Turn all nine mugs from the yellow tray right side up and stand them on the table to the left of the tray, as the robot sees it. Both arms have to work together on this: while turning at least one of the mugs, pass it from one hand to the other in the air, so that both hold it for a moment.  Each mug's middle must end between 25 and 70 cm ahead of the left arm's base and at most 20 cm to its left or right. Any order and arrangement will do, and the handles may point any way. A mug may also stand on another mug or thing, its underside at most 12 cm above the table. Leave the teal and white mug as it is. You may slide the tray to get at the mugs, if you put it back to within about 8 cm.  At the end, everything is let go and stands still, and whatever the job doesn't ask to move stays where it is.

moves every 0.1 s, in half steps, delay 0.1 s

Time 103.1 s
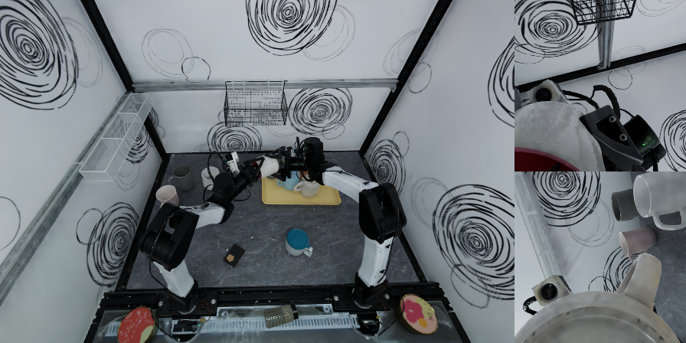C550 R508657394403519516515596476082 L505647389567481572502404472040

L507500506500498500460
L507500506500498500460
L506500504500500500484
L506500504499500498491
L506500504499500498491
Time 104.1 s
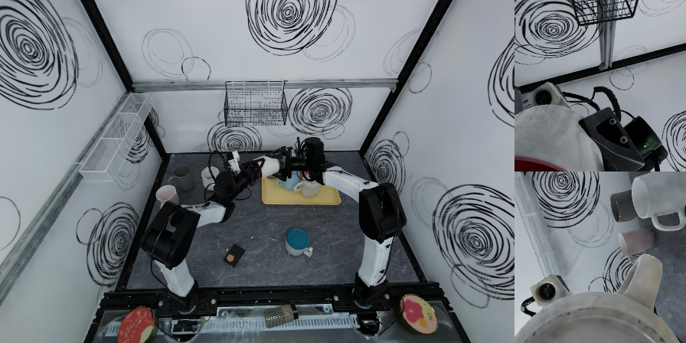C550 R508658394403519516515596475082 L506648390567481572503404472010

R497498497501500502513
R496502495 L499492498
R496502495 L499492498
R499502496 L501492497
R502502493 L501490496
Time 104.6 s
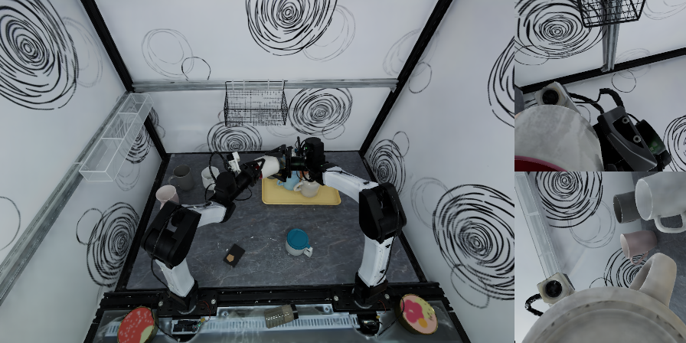C550 R508657394403518517514596477094 L506649390566482573503404474010

R505502492497498499500 L498490494
R534498483497496499500 L489490487
R561494475497494497500 L480488480504504499491
R588494472504492494500 L467498469502506506491
R604492477513492489500 L459504458502508510491
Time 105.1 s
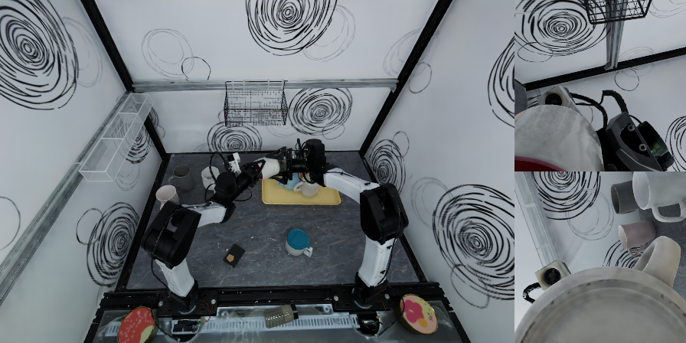C550 R511658390402518512515596475095 L506651389568485571503403476010

R592492483517494489500 L454502461502504512491
R579500488525492482500 L450512457501506519491
R562518488527488475500 L451508448501508525491
R555528493522484468500 L441504437501510532491
R556532495519484465500 L434506435502510533491
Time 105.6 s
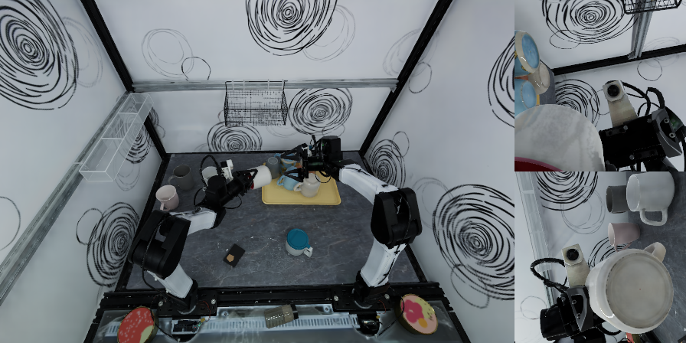C550 R524653390403524511523597498095 L496659383571501570515402486010

R554546497508488465500 L443508442501508532491
R557568494497488463500 L443524442497508533491
R559574493494490460500 L442538440492510535491
R560568495494490460500 L439540439492510535491
R563564492496490459500 L437540438492510537491
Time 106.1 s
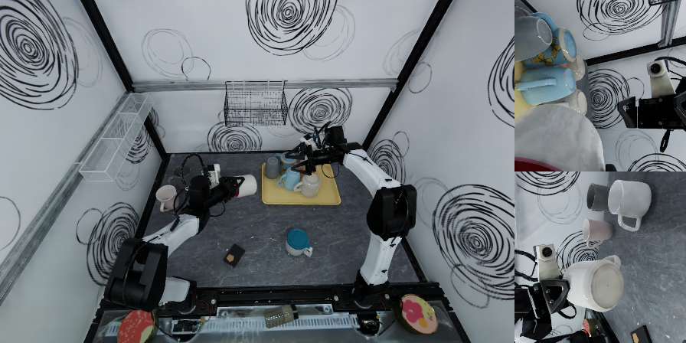C550 R531654393408538508539591516095 L482662375570518569534406491010

R564560489496488459500 L439542433490510538491
R563560486494488460500 L442542434490512536491
R565558485494488460500 L442542434490512536491
R566558482494488460500 L441540437488512538491
R564554483493488462500 L445528441492514535491
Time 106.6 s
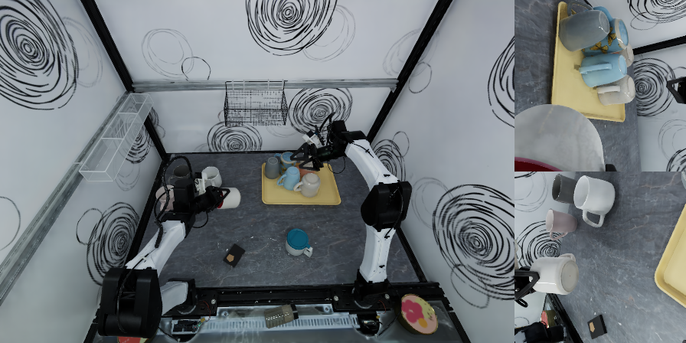C550 R538657395416554508553579530095 L468672365563541566554416501010

R566554482493488462500 L443518442493514534491
R568554482494486460500 L443516442493514534491
R563552479491488465500 L454514444494514530491
R565550479491488465500 L452518445490514531491
R567552480493488462500 L445524443488512532491
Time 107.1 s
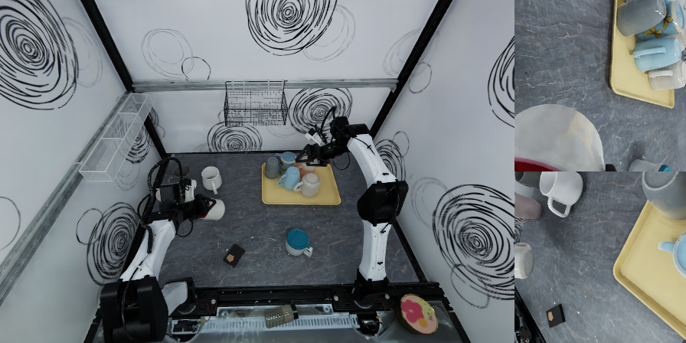C550 R545659397426567509563565542095 L456678357554559560570429506010

R563548481491488465500 L447520449488510530491
R563548481493488464500 L444526446486508531491
R565550480493488464500 L443532444482510532491
R563548479492490467500 L445530448483508530491
R566546482494488466500 L442534447479508531491
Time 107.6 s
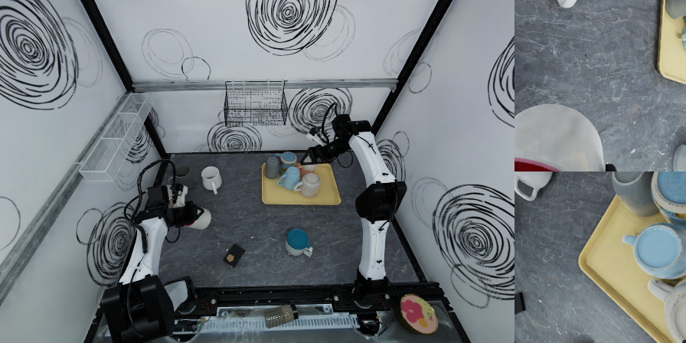C550 R551661399438577512569548554095 L443683350541574554583446512010

R567546486498488465500 L441534443479508531491
R564546487497488467500 L447532447480506527491
R564544489498488467500 L443532444478504527491
R566540493502488465500 L441534443477504530491
R566538495502490465500 L439534444476502528491
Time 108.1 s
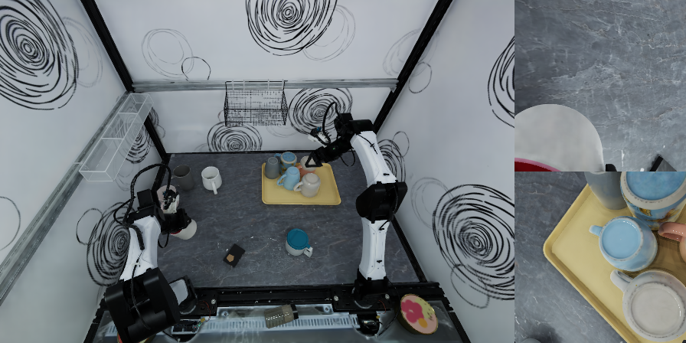C550 R557664402449584517571530564095 L431689343525585546592464517010

R570538494506488464500 L434532471481496528491
R572536488505488462500 L434532499484490527491
R565526480503490467500 L450524508490492521491
R563512479505490468500 L458520537492494518491
R562506477506492470500 L471518553493498515491
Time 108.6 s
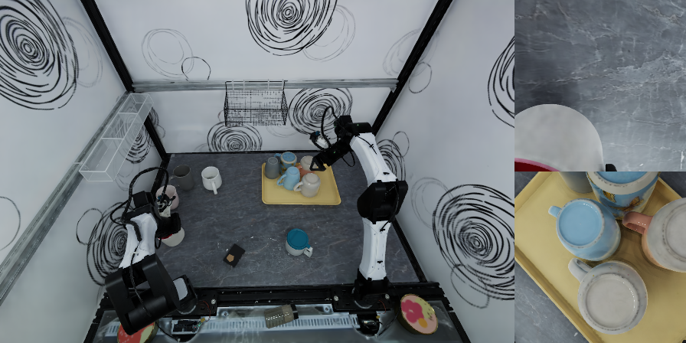C550 R564670405462590523569511572095 L420695342511592537595480523010

R559508474503494473500 L479518552491498512491
R552518473498496477500 L487520545493500509491
R543524472493498481500 L488518532494498507491
R538528469490500484500 L489518528494498507491
R535526468488500485500 L491518522493498505491
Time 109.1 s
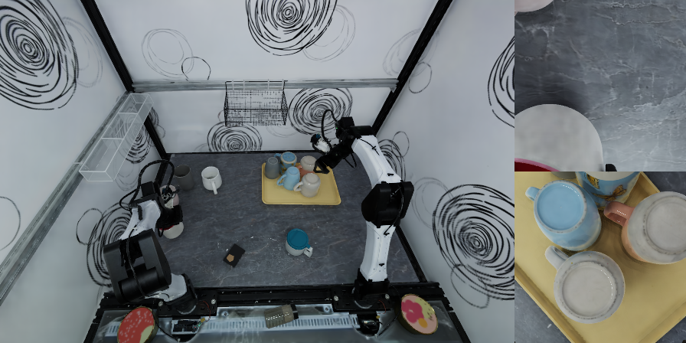C550 R567672405469591527566501575095 L417700352507594533597486522010

R533516467487500488500 L494510513495498504491
R529510468488502490500 L495510504
R526508467486502492500 L497510497
R526510465486502492500 L500516494
R527510464485502493500 L502522489494500500491
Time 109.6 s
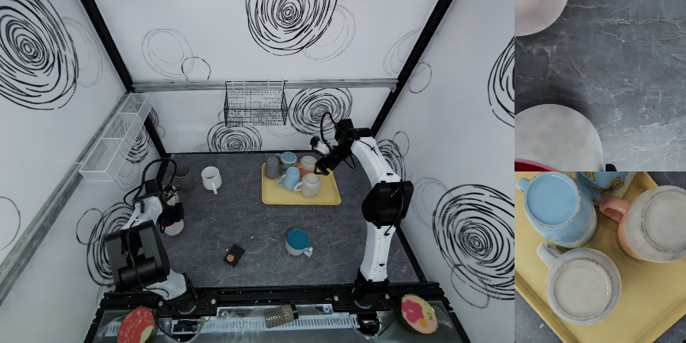C550 R568674405470591527565499576095 L416702356504594533597488522010

R527512463485502493500 L505526485491500499491
R527510464485504493500 L506526481490500497491
R525510463485504493500 L507524478490498497491
R525506463485504493500 L506520476490498497491
R527506463485504493500 L506518476491498499491
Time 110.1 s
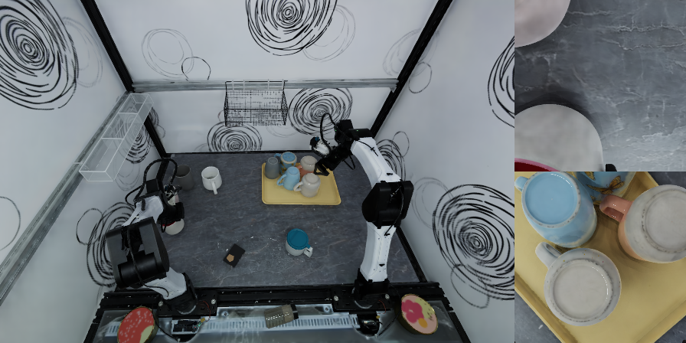C550 R568674405470591527565498576095 L416704357504594533597488522010

R527506463485504493500 L507518474490498497491
R527506463485504493500 L507518474490498497491
R523506464485502493500 L507518474490498497491
R521506469485502495500 L506516476490500497491
R514508476488502496500 L507514478491500499491
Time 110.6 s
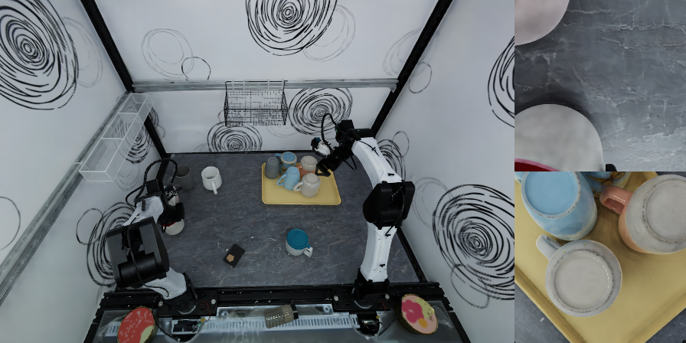C550 R570674403473593525566499575095 L416704357504594533597488522010

R506506483492500496500 L507514478491500499491
R501502491 L505514479490500497491
R499500496 L505512479490498497491
R496500499 L505512479490498497491
R496500501 L508512480492500496491
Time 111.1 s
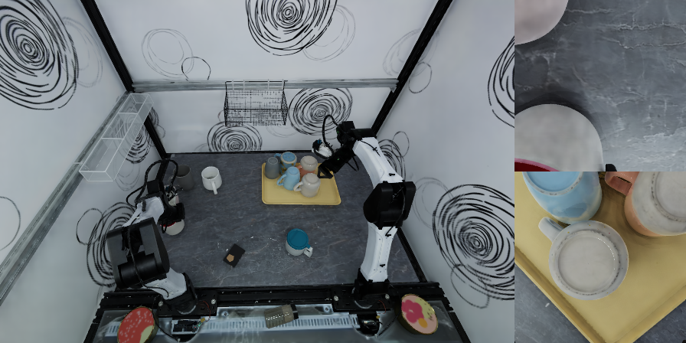C550 R572675400475594521566501575095 L416705357503594533597489521010

R496498501 L506512481492500495491
L508512482492500495491
L508512482490500495491
L508512482490500495491
L508512482490500495491
L506510483492500496491
R494508513505500502500 L505508490495500498531
R487516524510500503500 L502506493497500499531
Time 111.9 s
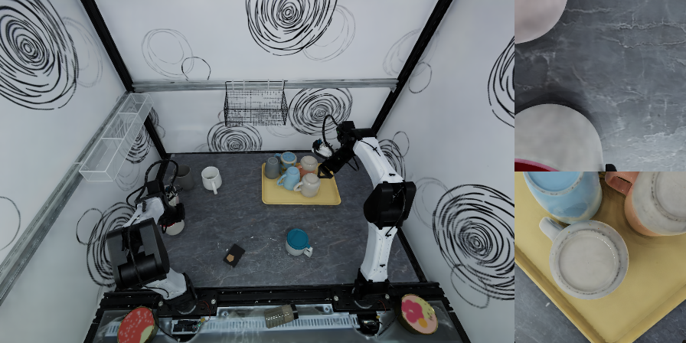C550 R572675400474594522566501575095 L417705355504595532597489521017

R474540527510500503500 L499500503500500500523
R462558529510498503500 L490486521508498504500
R464546524508498504500 L489482528512498504500
R467550525507500502500 L490472525510498505500
R474558527505502502500 L491460522508500504500
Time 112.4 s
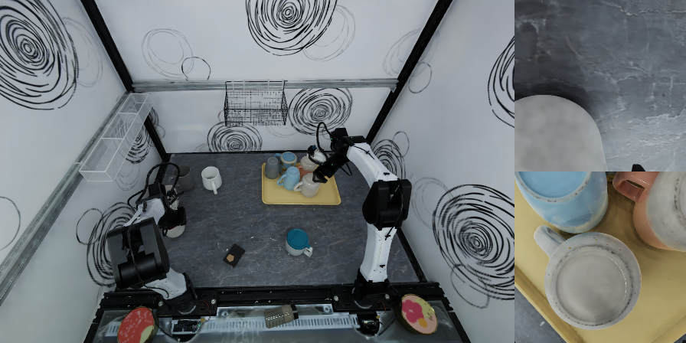C550 R567684402473593524564499577095 L418707352505596527597488522039

R477562519 L491458522508500504500
R479562518498502501500 L488434530512500504500
R480560520 L486418537517500505500
R483562519 L484408542520500508500
R485570512491504499500 L484408544522500509500
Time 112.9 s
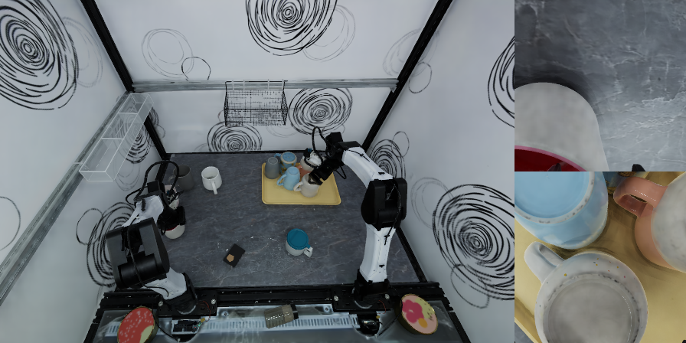C550 R564690404473593526564497577095 L418704350507597522597488523039

R488562509489504500500 L485426542522500507500
R488558509491504499500 L485432540520500508500
R488554507492502501500 L485436542522500507500
R488554507492502501500 L484434544522500509500
R489558504491502499500 L483434547524500508500
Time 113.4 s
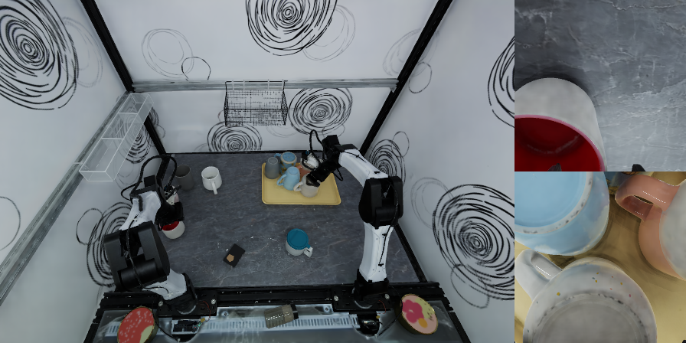C550 R563695406473593526564497577095 L418697351507597522597488523039

R488560502489502500500 L483434547525500510500
R488558502489502500500 L483434547525500510500
R490554502491502499500 L484438544525500510500
R490552502492504501500 L484442544524500508500
R492546501492504501500 L484446544524500508500
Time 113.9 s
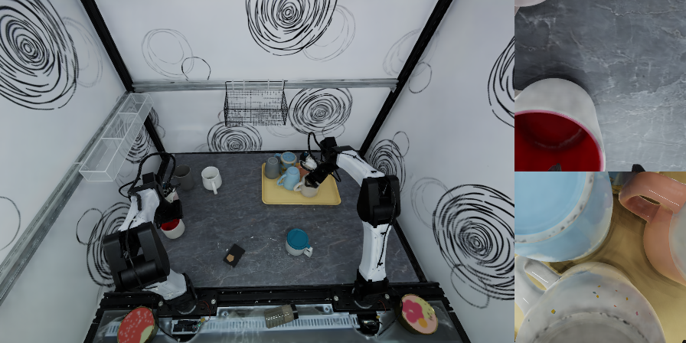C550 R562698406473593525564498577095 L418695351507597522597488523039

R492542501492504501500 L484448544524500508500
R492540501492502501500 L484450544525500510500
R494540500491502499500 L484450544525500510500
R494540500491502499500 L485456542524500508500
R493540498491502499500 L488470532517500506500
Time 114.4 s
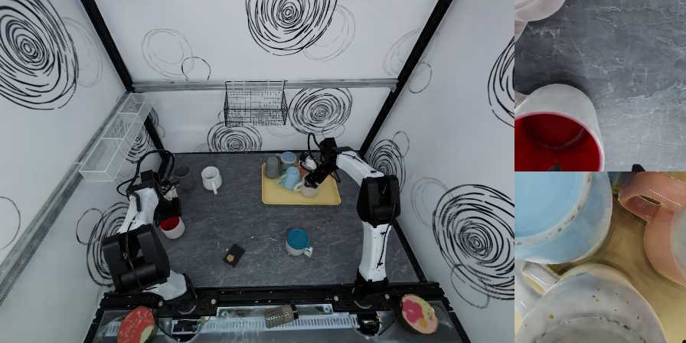C550 R562699406473593525564498576095 L417691354505596527597489522039

R494534500494502500500 L492488520510500503500
R496516501 L497498510
L499500504
hold
hold
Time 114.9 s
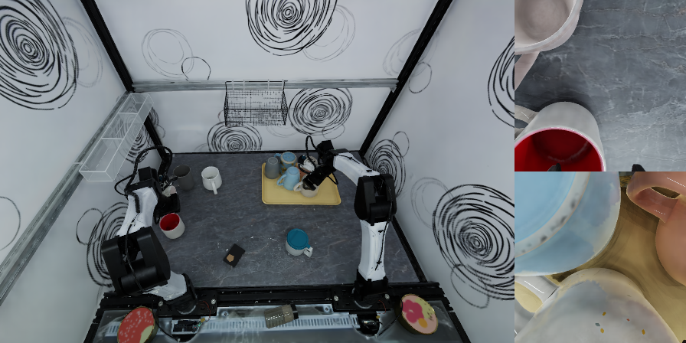C550 R561703406473594522565501576095 L416688357503595532597490522039

hold
hold
R501500497498500501460
R501500497500500500460
R502500499500500500460
R501500497500500500460
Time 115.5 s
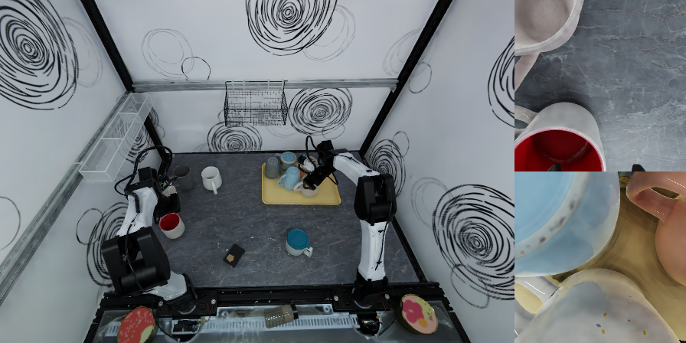C550 R561704406473594522565501576089 L416688357503595532597490522039

R502500499500500500460
R502498493497500499490 L507500502501500496500
R502494489 L511498502504502492500
R504470475493500498490 L533488503510506479500
R506448459490500497490 L552476502516510469500
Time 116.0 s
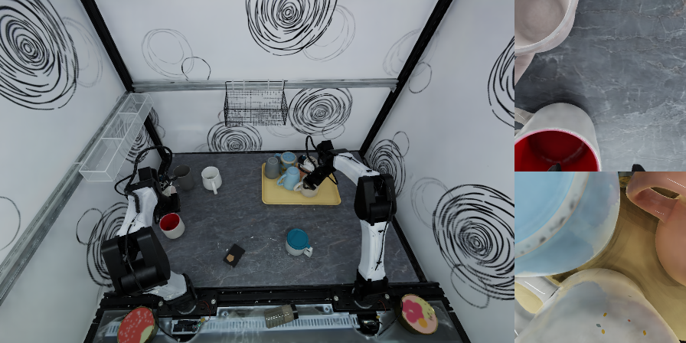C550 R561704406473594522565501576089 L417688357506594534597486521039

R507420449489500498490 L562466501519512465505
R505392445491500499490 L562462494521512465505
R500380460 L555470488516510469500
R485362476509502512490 L556474484515510467500
R472352481509504520490 L560476482515510465500
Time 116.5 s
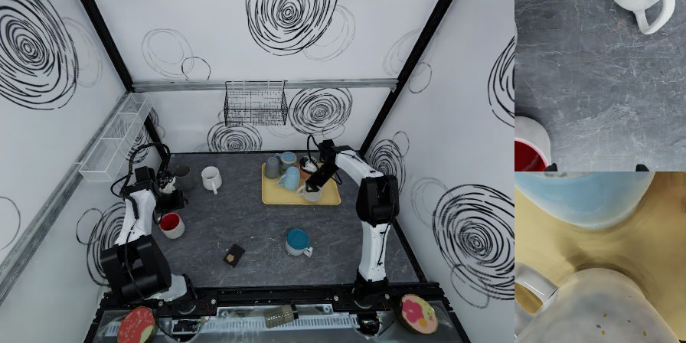C550 R563697397476596512566507575089 L426680359525585546593466512044

R469368484510504522490 L551482483512510470500
R451380482502508533490 L552476485515510467500
R438390476495510544490 L555472486517510466500
R426394474488514554490 L560466489522512460500
R420398474485514557490 L566458493525512459500
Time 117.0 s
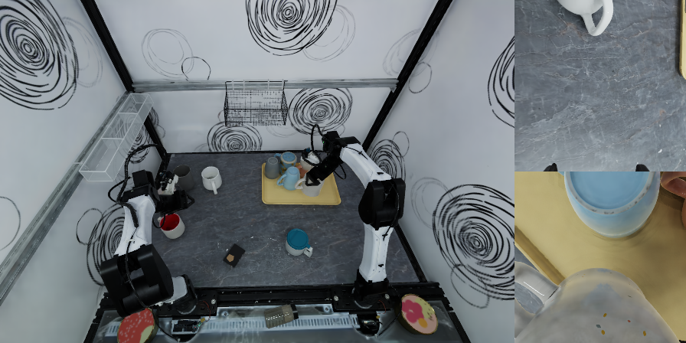C550 R558685395466593511569517571089 L434675358540576552587451504044

R418400473481514560490 L564452496529512457500
R418404473478514561490 L565450497531514457500
R416406475478514563490 L566446499534514458500
R416406480481514564490 L565444502534516458500
R414404485482514566490 L565438502535516457500
